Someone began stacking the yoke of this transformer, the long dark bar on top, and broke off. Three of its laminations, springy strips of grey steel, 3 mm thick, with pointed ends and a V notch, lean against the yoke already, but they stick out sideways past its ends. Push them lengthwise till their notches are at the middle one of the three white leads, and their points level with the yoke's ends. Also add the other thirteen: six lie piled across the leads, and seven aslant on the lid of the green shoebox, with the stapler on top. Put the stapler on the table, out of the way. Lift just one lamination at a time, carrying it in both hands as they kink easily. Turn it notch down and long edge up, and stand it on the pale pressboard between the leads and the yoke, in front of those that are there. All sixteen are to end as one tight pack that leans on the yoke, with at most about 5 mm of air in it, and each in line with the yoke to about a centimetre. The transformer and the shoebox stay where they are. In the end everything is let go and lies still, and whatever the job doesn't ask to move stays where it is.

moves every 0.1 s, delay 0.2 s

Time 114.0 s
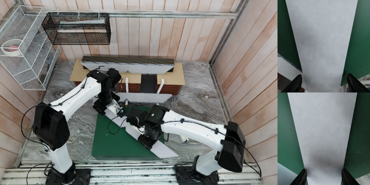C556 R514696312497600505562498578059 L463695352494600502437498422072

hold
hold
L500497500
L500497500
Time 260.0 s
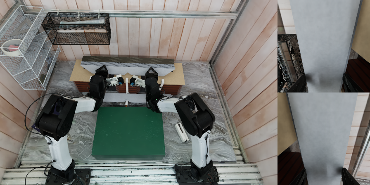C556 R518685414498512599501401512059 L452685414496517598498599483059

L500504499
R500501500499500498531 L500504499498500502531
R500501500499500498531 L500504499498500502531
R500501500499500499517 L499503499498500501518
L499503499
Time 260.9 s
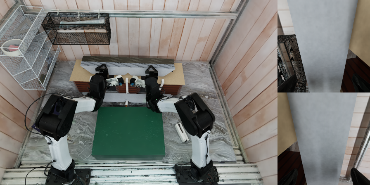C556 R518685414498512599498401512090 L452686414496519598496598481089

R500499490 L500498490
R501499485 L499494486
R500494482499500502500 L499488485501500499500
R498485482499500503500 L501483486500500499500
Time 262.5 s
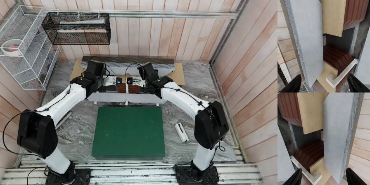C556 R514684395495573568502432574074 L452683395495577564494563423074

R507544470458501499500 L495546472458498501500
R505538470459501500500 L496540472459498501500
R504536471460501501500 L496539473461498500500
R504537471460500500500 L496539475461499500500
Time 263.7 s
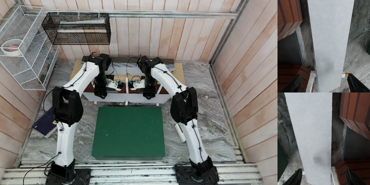C556 R515708388495600508503493600074 L451706387492600502495502400074

R502501490495499499500 L499504493495500500500
R502500494497499500500 L499504496496500500500
R501502496 L500503498
R500502498
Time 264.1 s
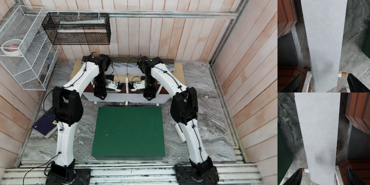C556 R516707385496600504503497600074 L451706385493600498495497400074

hold
R501502499
R501502499
hold
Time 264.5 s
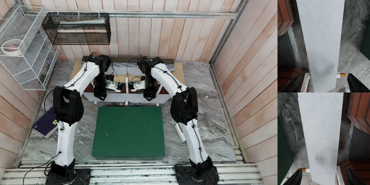C556 R516707385495600503502497600074 L451707385493600496495496400074

hold
R500499502
R499498502
R499498502
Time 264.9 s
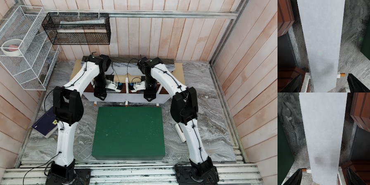C556 R516708384496600502502498600074 L451706385493600496495496400074

R499498502
R500503502 L500505501
R500508502 L500510501
R501511501 L501514500501500500500
R501510502 L501517499
R500506504503500501500 L501515499
R499503504504500502500 L501509501502500499500
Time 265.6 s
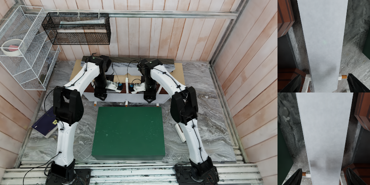C556 R516713383497600500502500600074 L451710385493600496495496400074

R500499505504500502500 L501507501
R499495505504500502500 L501506499
R499490506504500502500 L501503500
R500490504504500502500 L501502499
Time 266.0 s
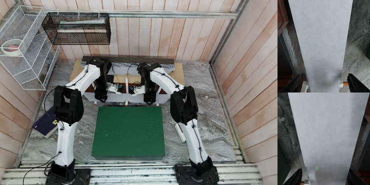C556 R516717383497600501502499600074 L451713385493600497495496400074

R500490503503500502500
R501491503503501501500 L500501498
R500489503503501501500 L500501498
R500490503503501501500 L500501498
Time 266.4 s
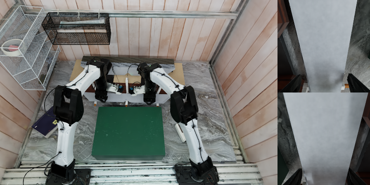C556 R516718384497600501502499600074 L451713385493600497495497400074

R500490503503501501500
R500490503503501501500 L501498499
R501490502 L500498499
R501491502 L500499498
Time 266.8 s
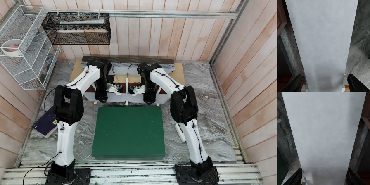C556 R516718384496600501502499600074 L451714385493600497495497400074

R501491502 L500497499
R501492502 L501496500
R501496501 L501495501
R501500501 L501495501
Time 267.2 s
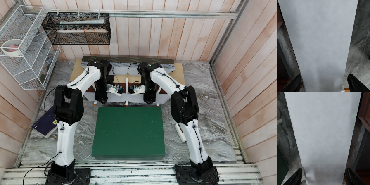C556 R516716384495600503502497600074 L451716385493600496495496400074

R501503500 L500496500
R501503500 L500496500
R501503500
R501503500
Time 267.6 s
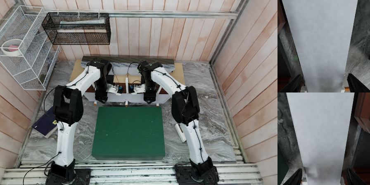C556 R516715384495600504502496600074 L451714385493600497495497400074

R501502500
R501502500
R501502500
R501502500
R501502500
R500502500
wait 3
R500502499
R500502500499502500500
R500502500
R500502500
R500502499
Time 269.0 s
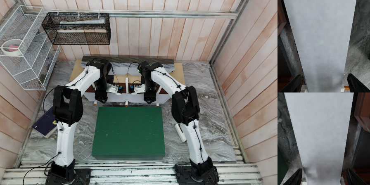C556 R516715385495600504503496600074 L451714385493600498495497400074

R500502500
R500502500
R500502499
R499502499
R499502499
R499502499
hold
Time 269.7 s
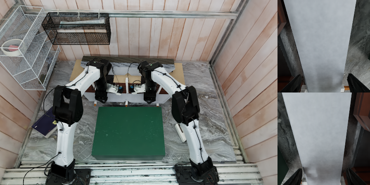C556 R516715385496600504504496600074 L451714385493600498495497400074

hold
hold
hold
R499499500500500501476 L500500500500500500476
R499499500500500501476 L500500500500500500476
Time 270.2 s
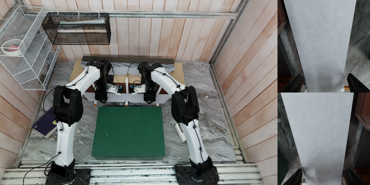C556 R516716385496600503504497600069 L451714385493600498495497400069

R499499500500500501487 L500500500500500500486
R499500500501500501491 L500500500500500500491
R499500500501500501491 L500500500500500500491
R499500500501500501491 L500500500500500500491
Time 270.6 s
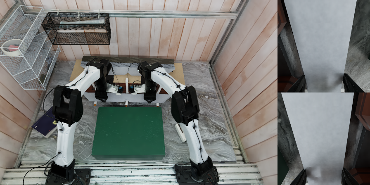C556 R517716384496600503504497600059 L451714385494600498495497400059

hold
hold
hold
hold
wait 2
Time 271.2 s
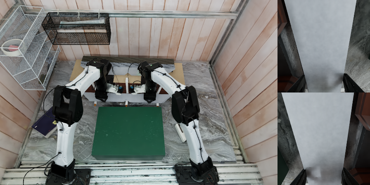C556 R517716384495600504504496600059 L451714385494600498495498400059

hold
R500499501500500500514
R500499501500500500507
hold
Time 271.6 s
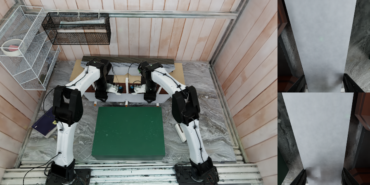C556 R516716385495600504504496600062 L451714385494600498495498400059

hold
hold
hold
hold
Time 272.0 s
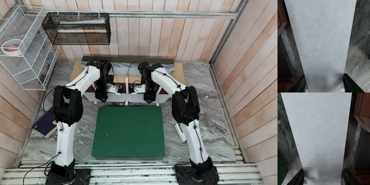C556 R516716385494600504505496600066 L451714385494600498495498400059

R501498500
R501498500
hold
hold
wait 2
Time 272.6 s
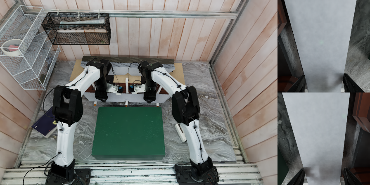C556 R516715385494600504505496600066 L451714385494600498495497400059

hold
hold
hold
hold
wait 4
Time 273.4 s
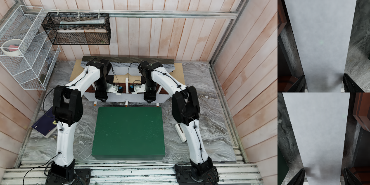C556 R516715385495600504504496600066 L451714385494600498495497400059

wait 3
R500501500500498500500
R500502500
R500502500
R500502500
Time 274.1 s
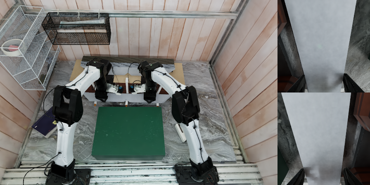C556 R516715385495600504504496600066 L451714385494600498495497400059

R500502500
R500502500
R500502500
R500502500
R500502500
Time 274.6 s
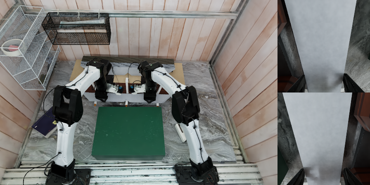C556 R516715385495600504503496600066 L451714385494600498495497400059

R500502499
R500502499
R501502498
hold
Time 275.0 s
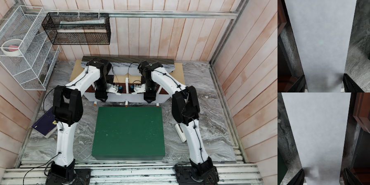C556 R516716385495600504503496600066 L451714385494600498495497400059

hold
hold
hold
hold
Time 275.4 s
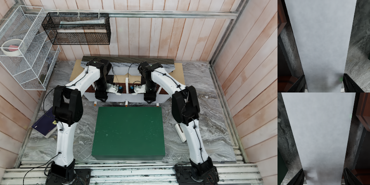C556 R516716384495600504503496600066 L451714385494600498495497400059

R499498500
R500497501500502500500
R500497501
R500498501
R499497500
R500497500
R500497501
R500497501
R499498500
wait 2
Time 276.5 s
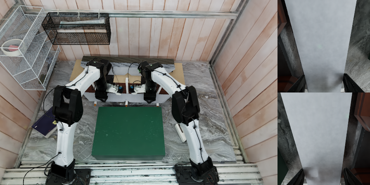C556 R516715385495600504504496600066 L451714385494600498495497400059

hold
hold
hold
R500501500500499500484
R500501500500499500484
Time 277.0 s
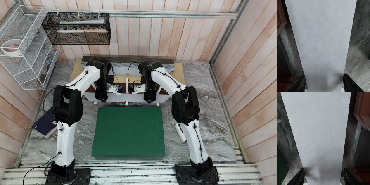C556 R516715385495600504505496600063 L451714385494600498495497400059

R500500501500500500491
R500500501500500500491
R500500501500499500491
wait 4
R500498499 L500498500
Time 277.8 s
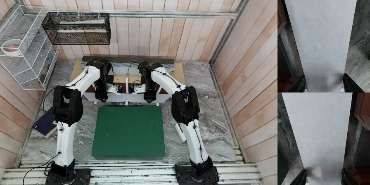C556 R516716385495600503504497600059 L451714385494600498496497400059

R500496499 L500496499
R500487504507500499490 L501487504507500500490
R499478509514501499490 L501478510514499500490
R499464514526502499490 L501463515526499499490
R499449518536503500490 L501450522537499499490
R499438517541503501490 L501442522542498500490
R501433518543503501490 L501439524544498500490
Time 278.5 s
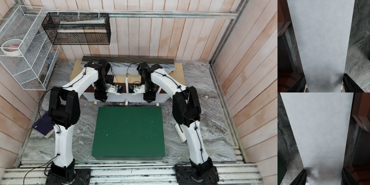C556 R516710385497598520503480598059 L451707384496599514497514401059

R502435516543503500490 L501441523542498500490
R502439514541503499490 L501444521541498500490
R503440512541503499490 L500443521541498500490
R502438511541503499490 L499441520542497500490
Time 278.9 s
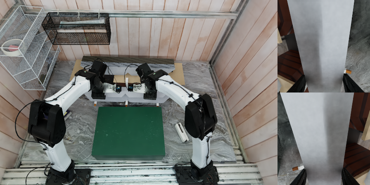C556 R516697386498587549504451587059 L451694384496590543496543410059

R503436512542502499490 L500438521543498499490
R503433513543502499490 L501435522544497499490
R502435524544501499490 L503436533546498498490
R501437533546500499490 L504436542547498497490
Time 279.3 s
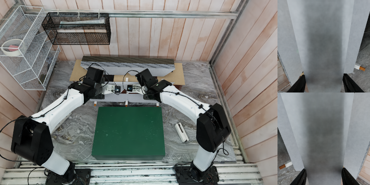C556 R516684387498567574504426567059 L451683385496571570496570429059

R501441543546499499490 L505440551548499497490
R502443547547499500490 L506441555548500497490
R502453546542499499490 L507454555544500496490
R501468543537498499490 L506467550539500497490
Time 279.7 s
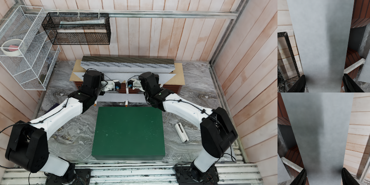C556 R517673397498536593504407536059 L452673396496541591497591459059

R500493531525498499490 L504491538527500497490
R500511522516498499490 L503507528517500498490
R500517512509498498490 L501513518510500499490
R500518507506498498490 L500515513507500499490
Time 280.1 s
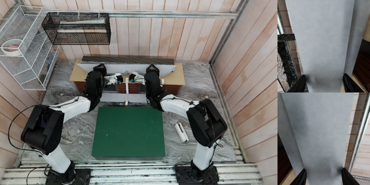C556 R518677410500515599503401515059 L453677409496521598497598479059

R501513504505498497490 L501511510505501499490
R501510503504498497490 L501508509505501499490
R500506502504498496490 L501505508505501499490
R500505502504498496490 L501503507504501499490
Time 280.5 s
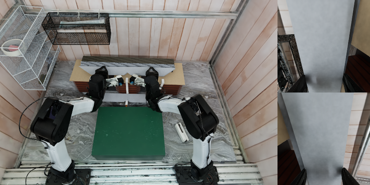C556 R518683412499515599503401515059 L452684412495521598497598479059

R501502500503498496490 L501500506504501499490
R501500500503499496490 L501499505504500500490
R501499499503499496490 L501498505504500499490
R501499499503499496490 L501498505503500499490
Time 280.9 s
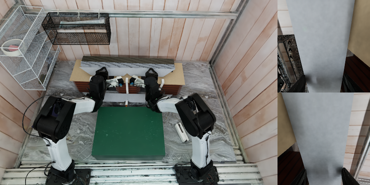C556 R518685413499514599503401514059 L452686412496521598496598479059

R501499499502498496490 L501498504503500499490
R501499499502498496490 L501498504503500499490
R501499499502498496490 L501498504503500499490
R501499499502499496490 L501498504503500499490
R501499499502499496490 L501498503
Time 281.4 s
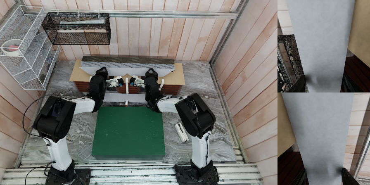C556 R518685413499513599503401513059 L452686413496520598497598480059

R501500498501499496490 L501498503
R501501499500500496490 L501498502
R500502499499500497490 L501498501
R500503499
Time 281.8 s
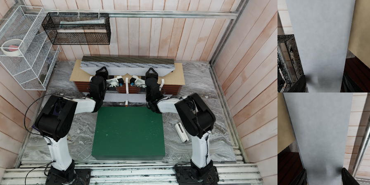C556 R518684413498511599502401511059 L452686413496518598497598482059

R500503499
R500504499
R503504499 L503499501
R506504499 L505499500
R507505499 L506499500
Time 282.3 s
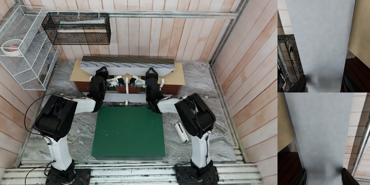C556 R518684413498511599501401511059 L452686413496518598498598482059

R507504498 L505499500
R507504498 L504499500
R506503498 L503499499
R505503499 L503498499
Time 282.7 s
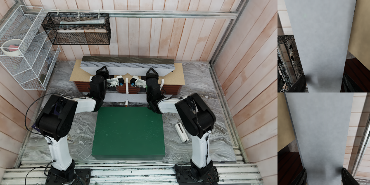C556 R518685413497511599501401511059 L453686414496518598497598481059

R505503499 L503498499
R505503499 L502498499
R505503498 L502499499
R504503498 L502499499
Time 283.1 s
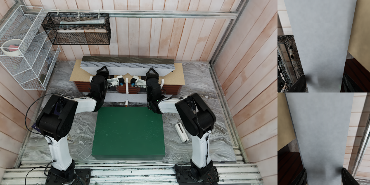C556 R519685413497510599501401511059 L453686414495518598497598481059

R504502499
R502503499
R502503499
R501502499
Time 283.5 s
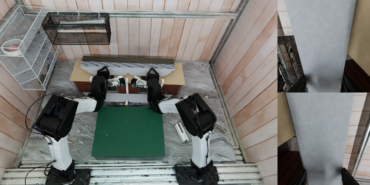C556 R519685413497511599501401511059 L454686414495518598497598481059

R501502499
R501502500
R501503500
R501503500
R501503500
R501503500
R501503500
R501503500499500500509 L499499500500500501508
R501503500
R500502500
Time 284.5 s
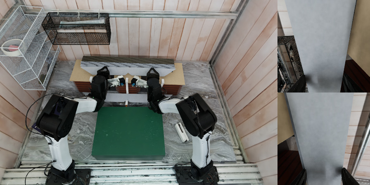C556 R520685413497512599498401512059 L454686414496519598497598481059

R499497500501500504500
R499497500502501505500
R499497500502501505500
R499497500502501505500 L499499500
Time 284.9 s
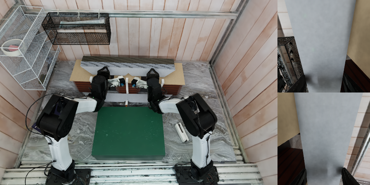C556 R520686413498513599495401513060 L454686414496519598496598481059

R499498500501501504500
R499498500501501504500
R499498500501500504500
R499498500501500504500 L499499500501500499509
R499498500501500504500
R499498500501500504500
R499498500501500504500
R499498500501500503500
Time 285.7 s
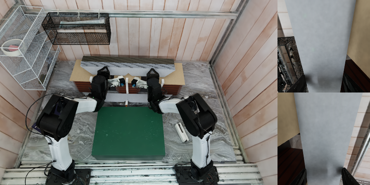C556 R520686413498513599496401513060 L454686414496519598496598481059

R499498500501500502509
hold
hold
hold
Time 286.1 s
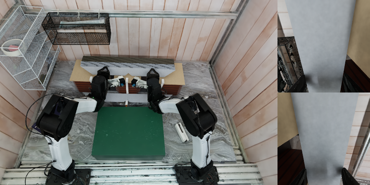C556 R520686413498513599500401513059 L454686413496518598496598482059

hold
R500499501501500499531 L500499500500500499531
R500499501501500499531 L501499500500500499531
R499494502502500500517 L500500500499500500518
